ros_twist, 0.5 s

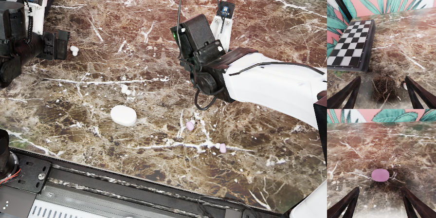R 344 -84 82, 74 -5 -67, -7 -100 -1, 83. L 329 321 54, 80 9 -59, 3 -99 -10, 93. Camera -94 -70 700, 40 10 -91, 23 -97 0

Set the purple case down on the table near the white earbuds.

right_twist: {linear: {x: 0.009, y: -0.001, z: -0.023}, angular: {x: -0.01, y: 0.00, z: 0.01}}
right_gripper: {position: 0.082}
left_twist: {linear: {x: 0.000, y: 0.000, z: 0.000}, angular: {x: 0.00, y: 0.00, z: 0.00}}
left_gripper: {position: 0.093}
